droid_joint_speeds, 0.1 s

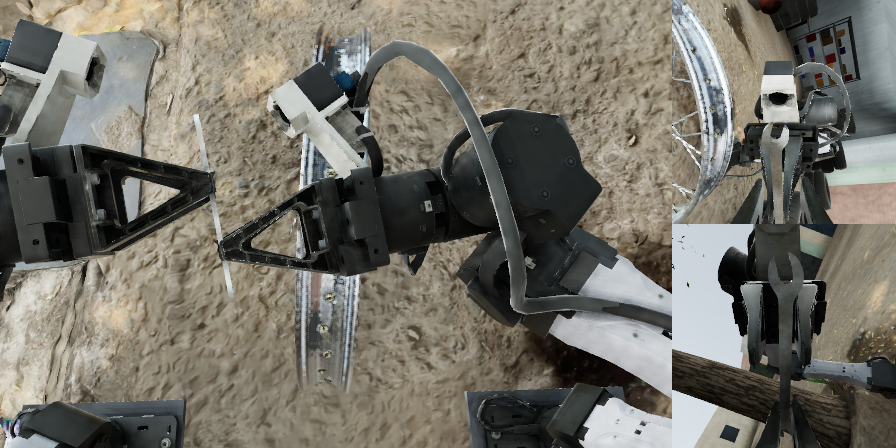R joints 47 77 60 29 -55 82, 155 60 559, -23 97 13, 28 19 -94, 7. L joints -22 57 74 -32 55 -58, 189 88 579, 22 -96 -15, -28 -21 94, 25. Camera 60 -1 870, 33 -2 -94, -3 -100 1

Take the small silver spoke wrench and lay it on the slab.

[0.00, 0.00, 0.00, 0.00, 0.00, 0.00, 1.00, 0.02, 0.00, 0.01, -0.02, 0.03, 0.02, 0.72]
